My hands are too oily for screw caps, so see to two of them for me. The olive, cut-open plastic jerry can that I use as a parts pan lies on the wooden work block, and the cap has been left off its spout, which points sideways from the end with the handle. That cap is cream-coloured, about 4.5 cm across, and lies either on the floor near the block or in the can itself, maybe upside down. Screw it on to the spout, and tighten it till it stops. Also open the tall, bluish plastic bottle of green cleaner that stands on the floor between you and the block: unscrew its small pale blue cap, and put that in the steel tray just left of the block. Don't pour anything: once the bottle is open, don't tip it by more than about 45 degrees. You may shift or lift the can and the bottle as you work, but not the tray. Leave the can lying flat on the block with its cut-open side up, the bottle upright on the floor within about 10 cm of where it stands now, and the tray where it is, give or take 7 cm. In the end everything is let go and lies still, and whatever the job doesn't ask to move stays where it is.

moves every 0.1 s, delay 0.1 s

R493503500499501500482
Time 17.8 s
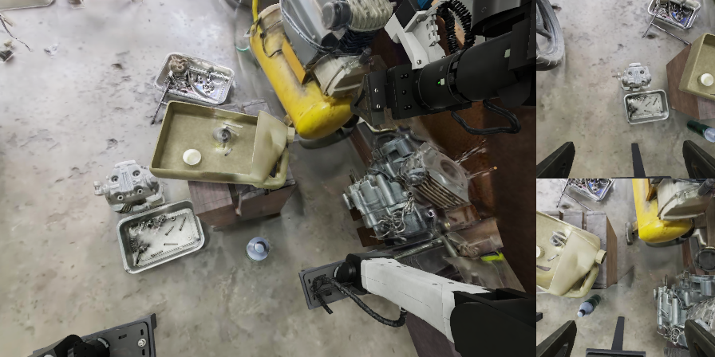C568 R558576313486589542595501530094 L408574275489587548597500523094

R486506501498502501482
R470513502496505502490
R457520503494507502500
R442527506492511503500
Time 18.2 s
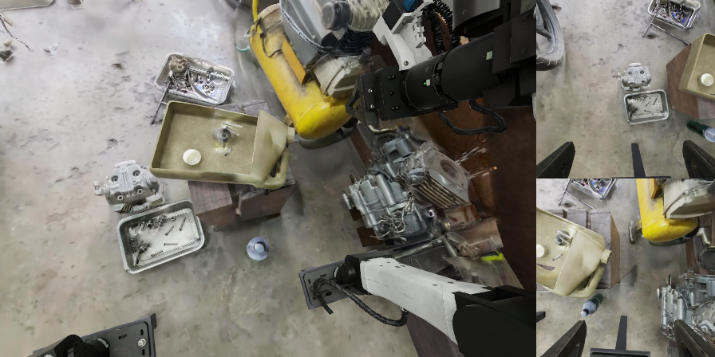C568 R549579312484591539595503531076 L408574275489587548597500523094

R435530508491515504500
R432531510491519504500
R431532510491521504500
R430530510492522504500
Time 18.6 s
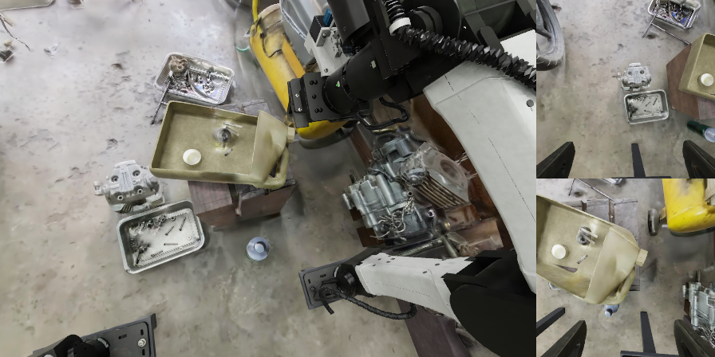C568 R526591313486595527597508524076 L408574275489587548597500523094

R428524512494522505500
R427520513495521506500
R426520512495520506500
R429523509493519505500
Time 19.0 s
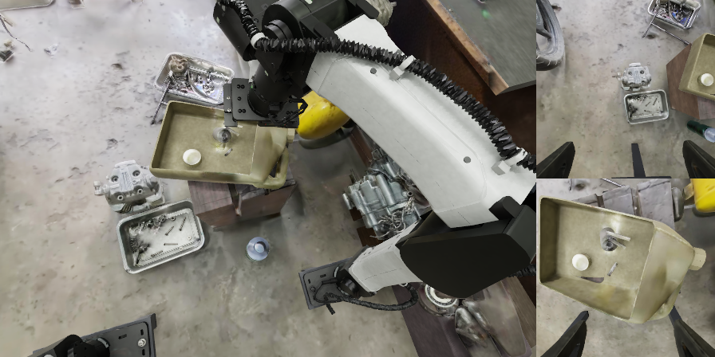C568 R501601315487597520599512508076 L408574275489587548597500523094

R430526507492518505500
R440531504491516503500
R449535500490515501500
R462539496489512498500
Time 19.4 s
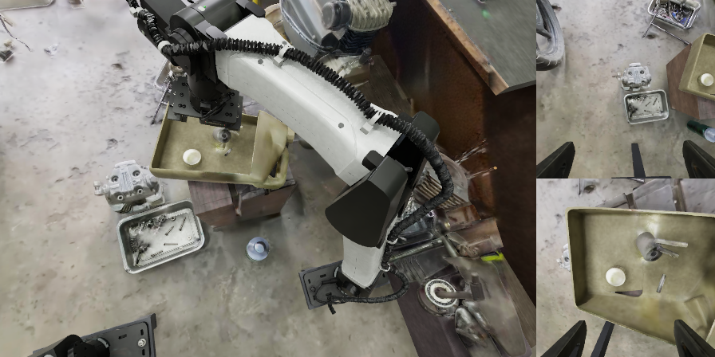C568 R480611319486598516599515494076 L408574275489587548597500523094

R472540494489510497500
R483535491490507496500
R490528491491506495500
R495516491493504496500
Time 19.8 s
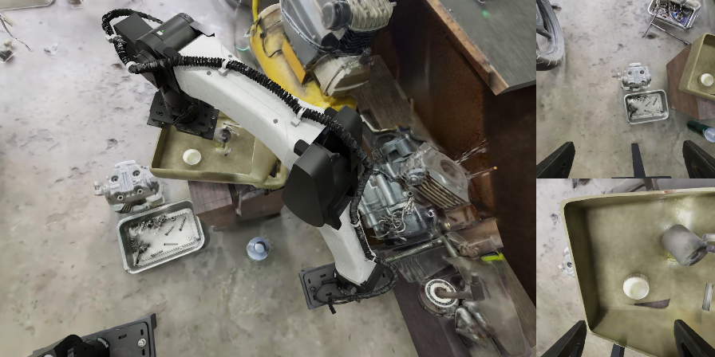C568 R471623320488599510598513485076 L408574275489587548597500523094

R498508490495502497500
R503504488495501497500
R503503489495501497500
R504503489495501497500
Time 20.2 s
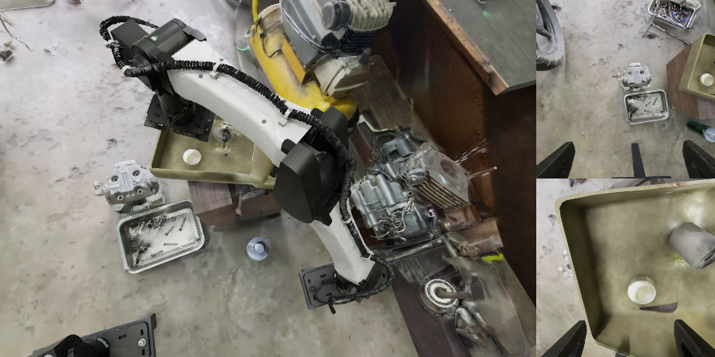C568 R470625321488599510598514484076 L408574275489587548597500523094

R504503489495501497500
R504503489496500496500
R504503490496500496500
R504503490496500496500
R504503490496500496500
R504504490496500496500
R504504490496500496500
R504504491496500497500
R503504492496501497500
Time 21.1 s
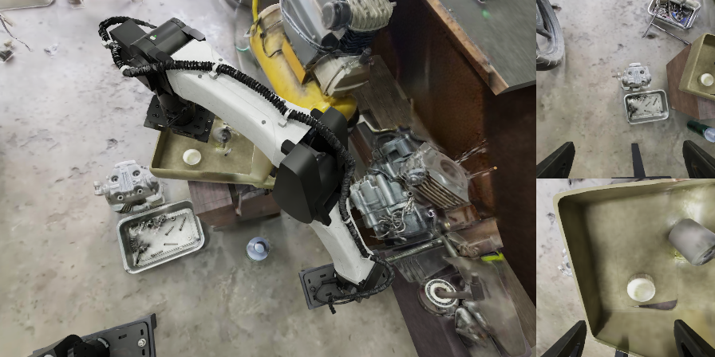C568 R470625320489599509598513484076 L408574275489587548597500523094

R503504493496501497500
R503504493497501497500
R503504492497500497500
R504505492497500497500
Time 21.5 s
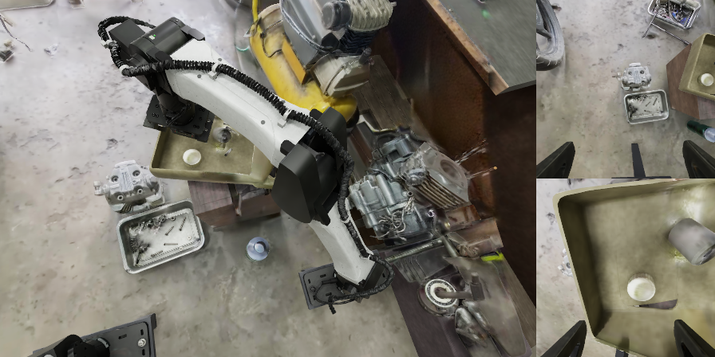C568 R470624320489599509598513483076 L408574275489587548597500523094

R504505492497500497500
R504505493497500497500
R504505493497500497500
R504505493497500497500
R504505493497500497500
R504508492496500496500
R504512491496500496500
R503521491495500495500
R503529491494501494500
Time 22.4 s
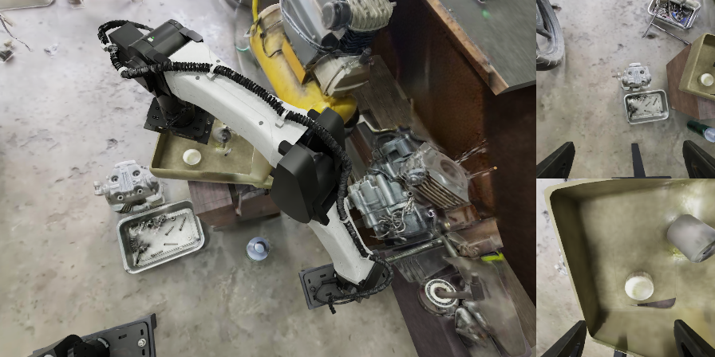C568 R470626319490599508598511484076 L408574275489587548597500523094

R504540490493501492500
R504548490492501491500
R503547492494500493500
R501542495496500496500
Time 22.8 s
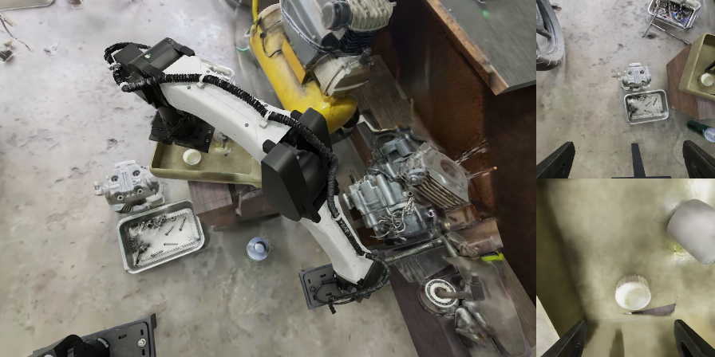C568 R471637316499600501599501483076 L408574275489587548597500523094

R499532498
R496525500
R496518501
R497514500
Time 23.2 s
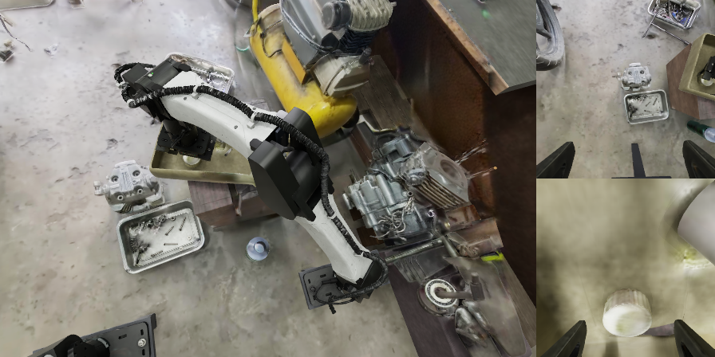C568 R472645316501600499599499483076 L408574275489587548597500523094

R497510500
R498508499
R499508499
R500508498
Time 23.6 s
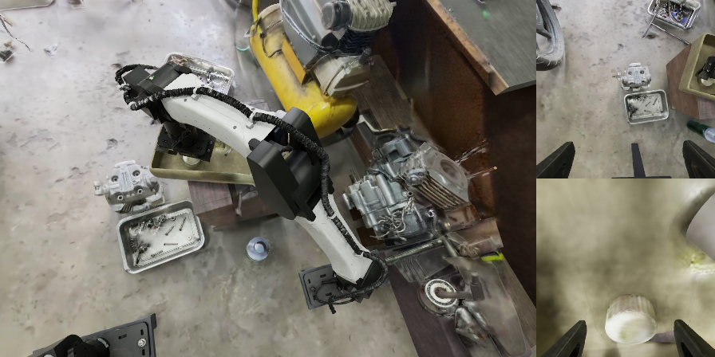C568 R471645316500600500599500483076 L408574275489587548597500523094

R500508498
R500508498
R500508498
R500508498
R500508498
R500508498
R500508498
R500508498
R500506498
R500504498
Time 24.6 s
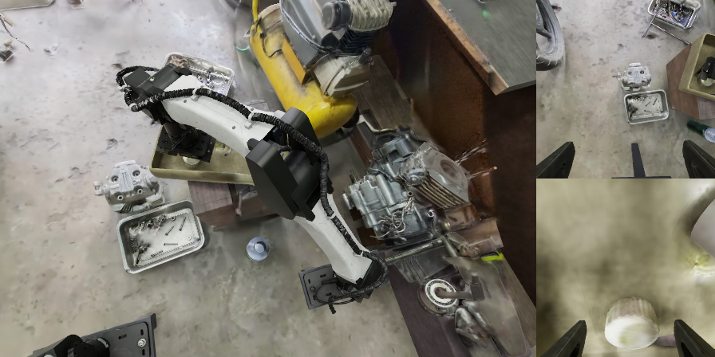C568 R471646316500600500599500483076 L408574275489587548597500523094

R500503499
R500503499
R500502499
R500502499
R500502499
R500502499
R500502499
R500502499
R500502499
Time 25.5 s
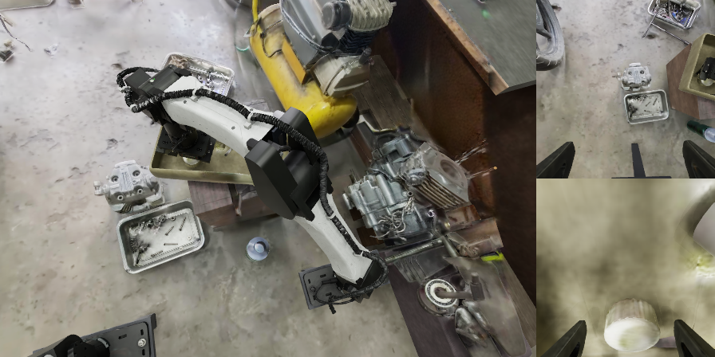C568 R471647316500600500599500483076 L408574275489587548597500523094

hold
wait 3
R501500500499500499460 L500500500500500500460
R501500500499500499460 L500500500500500500460
R500499500500500500460 L500500500500500500477
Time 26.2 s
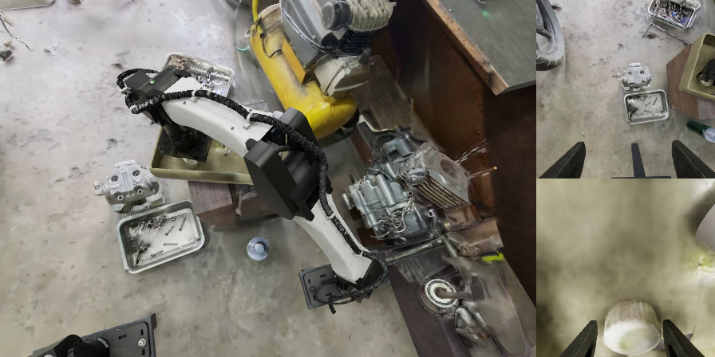C568 R471648315501600499598499483044 L408574275489587548597500523055

R500496501500500500460
R500496501500500500460
R500496501500500500460
R500496501
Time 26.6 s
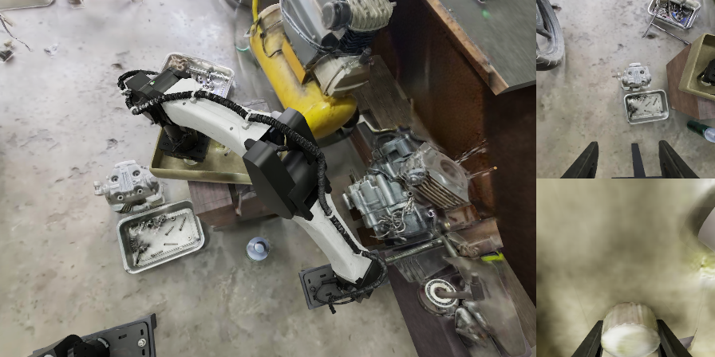C568 R471648315501600499598499483044 L408574275489587548597500523052

R500496501
R500491501
R500487501501500501490
R500474501502500503490
R500463501503500505490
R500443502505499508490
R501423504507498511490
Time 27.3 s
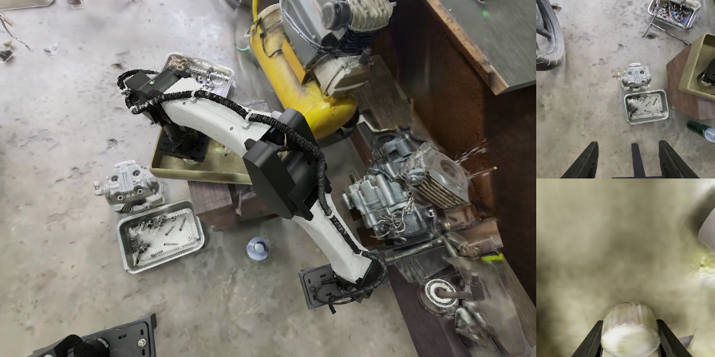C568 R471647315500600499598500483044 L408574275489587548597500523052

R504406511510492516490 L502501501500501500500
R508399519511486521490 L503501501500502500500
R515405530513476526490 L512506504499509501500
R525417539515469528490 L522510507498516502500
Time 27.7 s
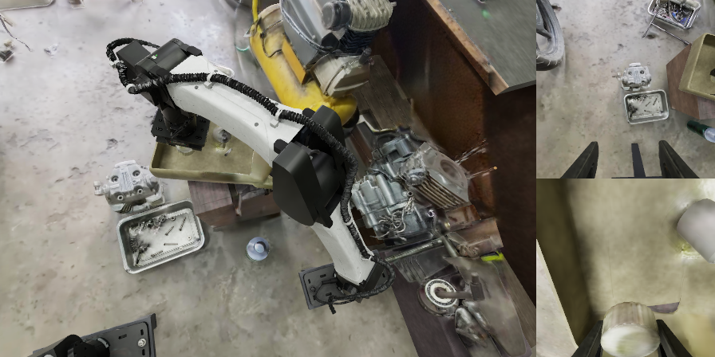C568 R471625318483598505598517493044 L408574275489587548598500522052

R531435543519462528490 L537517512496527504500
R527445543524457530490 L546519516497535505500
R524452538531454529490 L553521519497541506500
R522453534538452530490 L556522521497544506500
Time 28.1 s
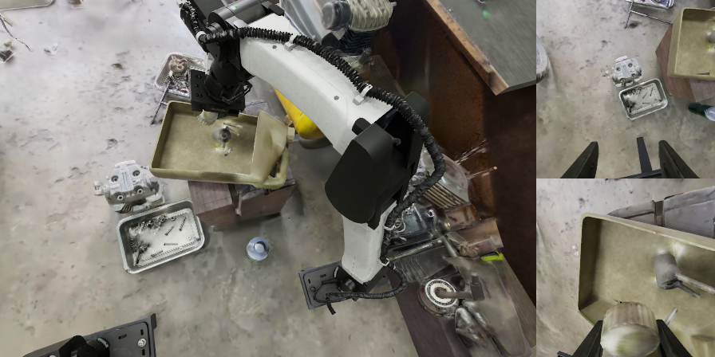C568 R486615331461592506590537524044 L422581279500590543600504491052

R524450529545454529490 L558524523497546506500
R525447528550455528490 L558527524496546506500
R527445523556458526490 L558528523496547505500
R528446520559460524490 L559527522496547505500
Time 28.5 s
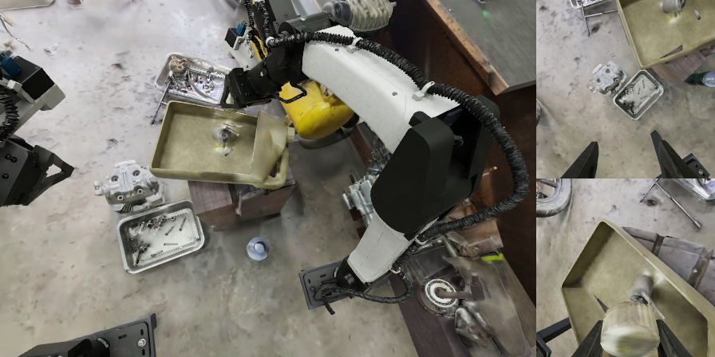C568 R498613337438578511564541564044 L440589285513593534584508447052

R531449512562463520490 L559526521496547505500
R531449508565465518490 L560523521496548504500
R532451501567468515490 L560519522498547503500
R533452496569470513490 L559518520497546503500
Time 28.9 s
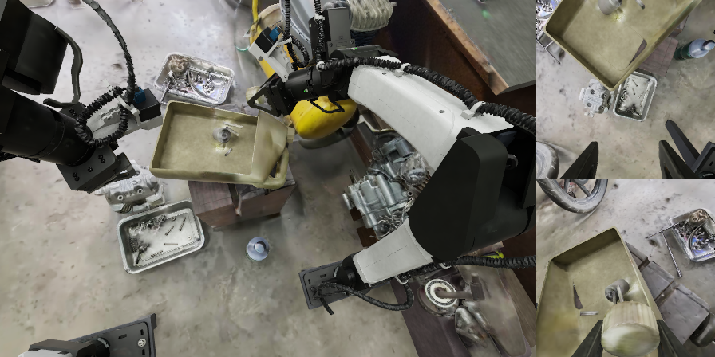C568 R511610338423560522537514592044 L458599292519596518550506414052

R531454492569473510490 L554521514497542502500
R530456488569475507490 L549523510496538502500
R526459485566478505490 L541525503495532502500
R524462482563480503490 L537525502495528501500
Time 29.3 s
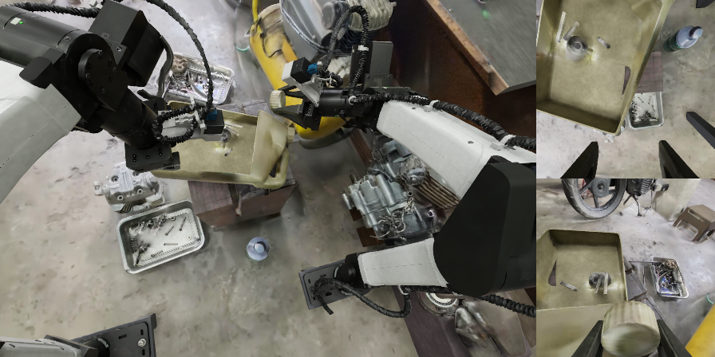C568 R523608334414541531519469593044 L474607299520598508514506401052

R520465481559483501490 L531524499495522501500
R518468479556485500490 L527522499495519500500
R517471478553487499490 L521515499496514499500
R517473478550488499490 L517510500498511499500
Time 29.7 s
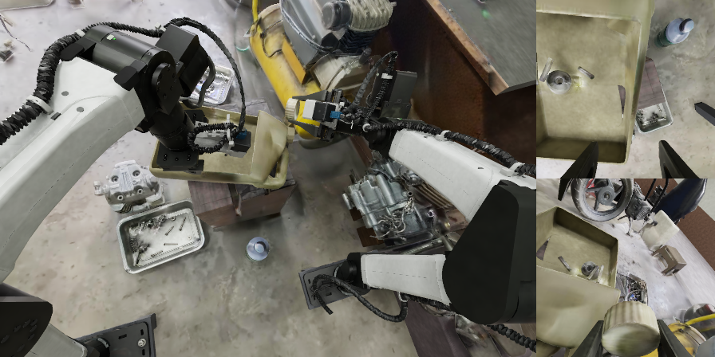C568 R530607327410528535509434575044 L482615299518598501495502400052

R514473482544490499490 L511504498498507498500
R512474484539491499490 L508501497498505498500
R507475488531493499490 L507500498498503498500
R505476491524495499490 L506500498498503498500
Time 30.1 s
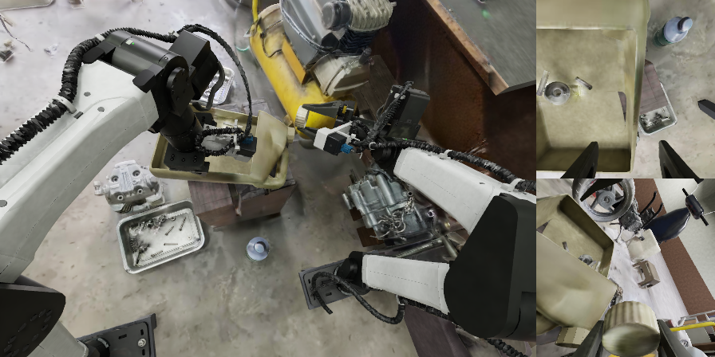C568 R534606324408519536504416554044 L484616299518598500491502400052

R502478493519496499490 L506501497498503498500
R502479494515497500490 L506501497498503498500
R502481495513498500490 L506501497498503498500
R503482495511498500490 L506501496497502498500
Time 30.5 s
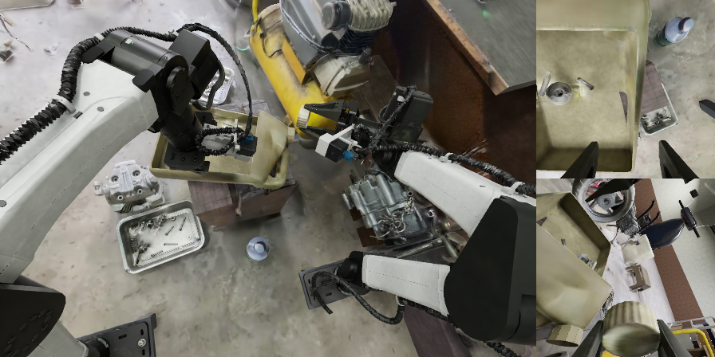C568 R533605323408517535502412548044 L484616300518598501491503400052

R503482495511498500490 L506501496497502498500
R503482495510498500490 L506501496497502498500
R503482495510498500490 L506501496497502498500
R503482495509498501490 L506501496497502498500
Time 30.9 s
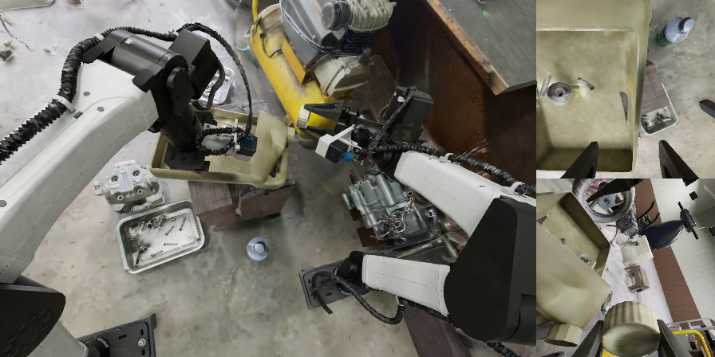C568 R534605323408516535502412547044 L484616300518598501491503400052

R503483495509499501490 L506501496497502498500
R503483496508499501490 L505501496497502499500
R503483496508499501490 L503501495497502499500
R503483496508499501490 L501501495
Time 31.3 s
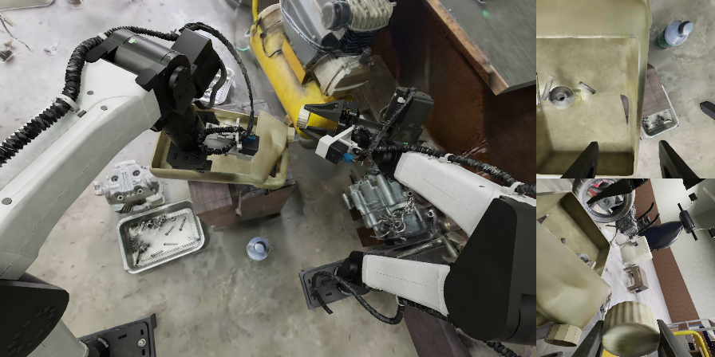C568 R534605323408516535502411546044 L485616300520598500490502401052

R503483496508499501490 L499501495
R503483496508499501490 L498501495
R503483496507499501490 L498501495
R502483495507499501490 L498501495
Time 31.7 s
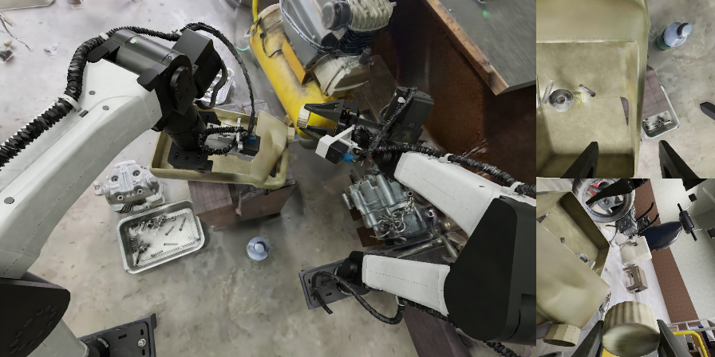C568 R534605323408516535502411546044 L486616300521598500489502401052

R502483495507499501490 L498501495
R503483495507499501490 L498501495
R503483495507499501490 L498501495
R502483495507499501490 L498501496
R502483495507499501490 L498501497
R503483495507499501490 L499501498
R503483495508499500490
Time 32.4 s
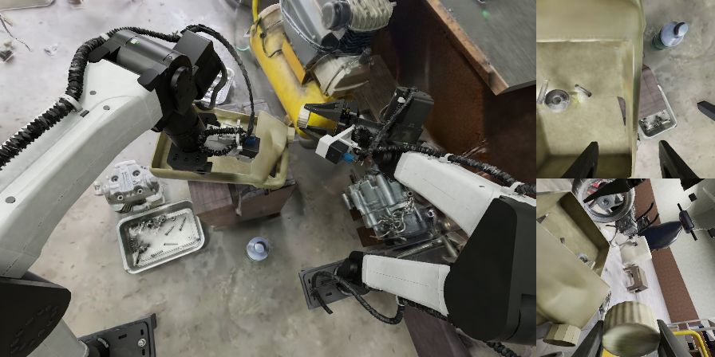C568 R534605323408516535502411546044 L485616299520598498489500401052

R502483495508499500490
R502483495508499500490 L500503498
R503484495507499500490 L501507497498500500500
R503484496507499501490 L503517495495500500500
R502484495507499501490 L505526492493500500500
R503484496507499501490 L507537490492500500500
R503484496507499501490 L509543490493499499500
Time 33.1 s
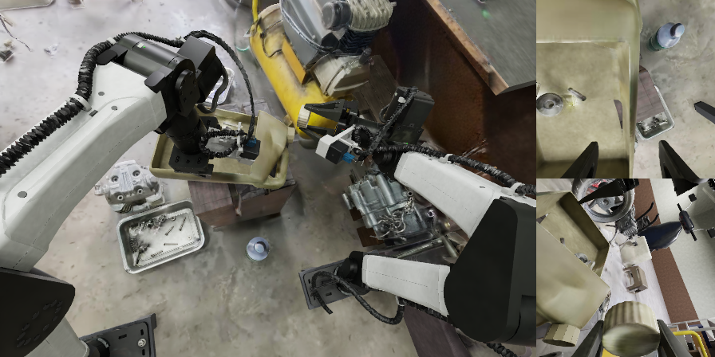C568 R534604323408516535502411546044 L486621297520598492488494401052

R503484496507499500490 L510540496497499498500
R503484496507499500490 L511535501
R502484496507499500490 L509526504502498498500
R502484496507499501490 L508520505503497498500
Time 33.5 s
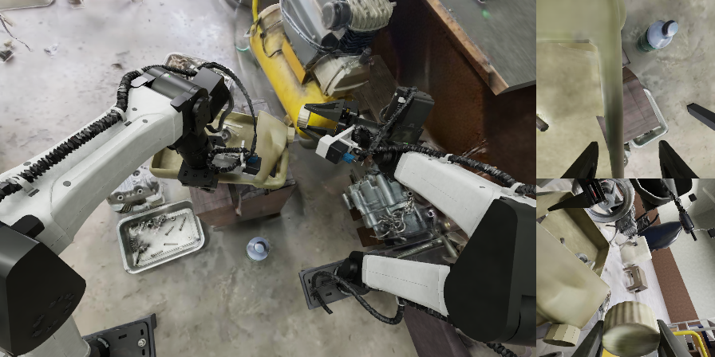C568 R534605323408516535502411546044 L488632294520597487487489401052

R503484496507499501490 L506514504502497499500
R503484496507499501490 L504510504502497499500
R503484496507499501490 L503508503
R503484496507499501490 L502507502
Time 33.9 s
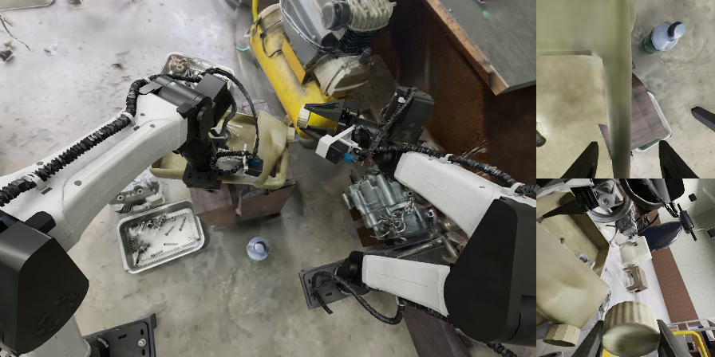C568 R534605323408516535502411546044 L489634295521597489487491401052

R503484496507499500490 L502507500
R502486496507499500490 L501507500
R500490497505499500490 L501507500
R500494498503499500490 L501506500
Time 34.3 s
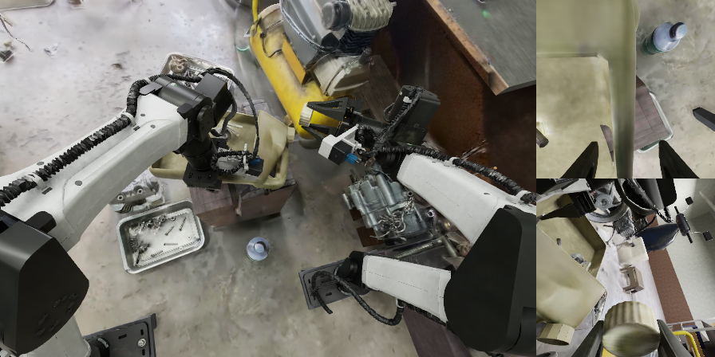C568 R534602322408514535502409542044 L489634295521597489487492401052

R500495498503499500490 L501506500
R500495498503499500490 L501506500
R500495498503499500490 L501506500
R501495499503499500490 L501506500
R501495499503499500490 L501505500
R501495499503500500490 L501503501
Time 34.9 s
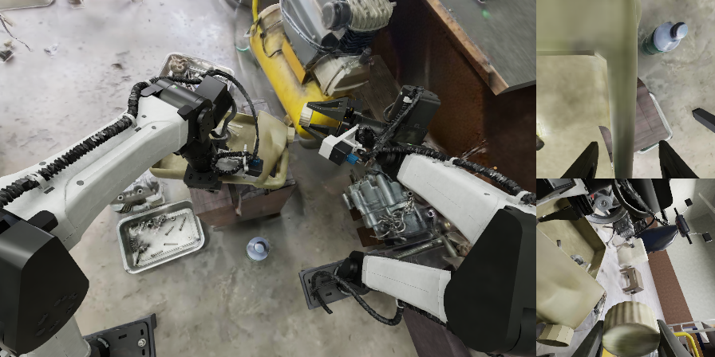C568 R534602322407514535502409542044 L489635295521597489489491401052

R500495500503500499490
R500496500503500499490
R500496500
R500496500
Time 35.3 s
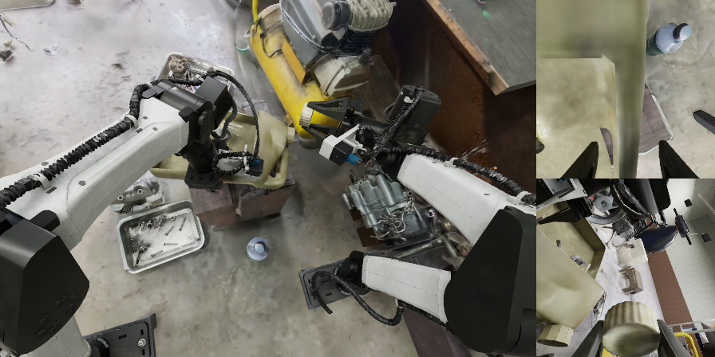C568 R534601322407514535502409542044 L489636295521597490489492401052

R501496500
R500496500
R500496500
R501496500
R500496500
R500496500
R500496500 L500499499500501500460
R501496500 L500499499500501500460
R500496500 L500499499500500500467
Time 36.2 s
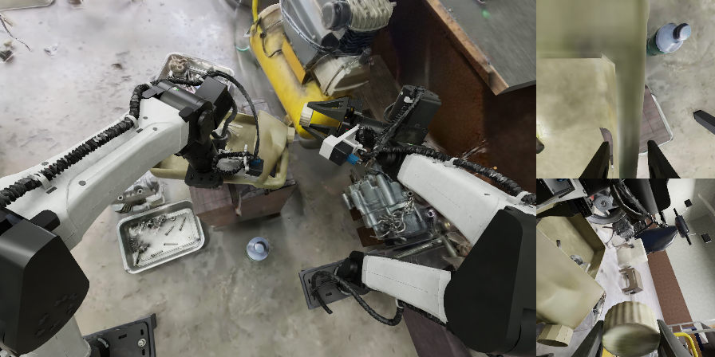C568 R534601322407514535502409542044 L489636295521597490489492401013

R500497500 L500499499500500500487
R500498500 L499500498499500501492
R501498500 L498500498499500501492
R500498500 L498499498499500501492
R500498500 L498500498
R500498500 L498500498
R501498500 L498500498
R501498500 L498499498
R501498500 L498499498
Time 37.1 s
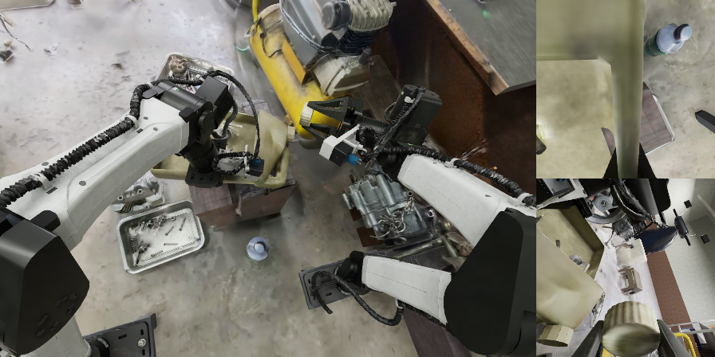C568 R534601322407513535502409541044 L490636296522597490488493401009

L498499498
L498500498
L498500498
L498500498
L498500498
L499500498
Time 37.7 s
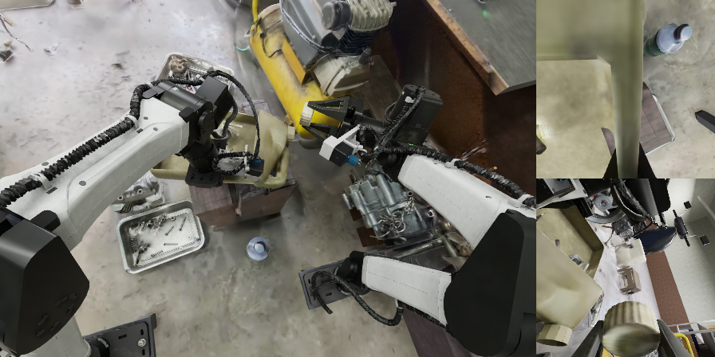C568 R534601322407513535502408540044 L490636296522597490488493401009

L498500498
L498499498
L498500498
L498498498
